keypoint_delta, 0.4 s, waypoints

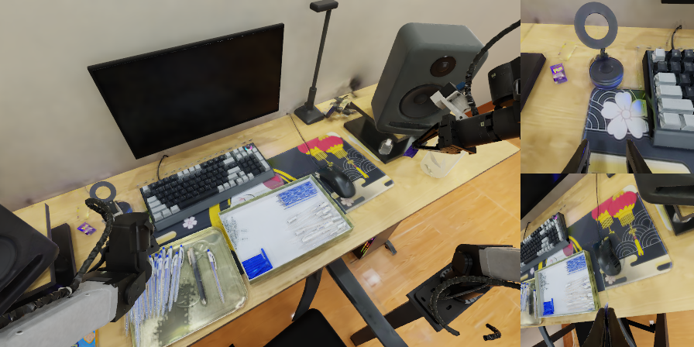R 361 416 431, -50 75 43, 86 46 20, 5. L -316 581 288, -49 56 67, 82 3 58, 35. Camera 644, 0 77 64, 100 0 0

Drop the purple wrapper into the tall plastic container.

R597487531598514552595498541 L405529542456502477471503449
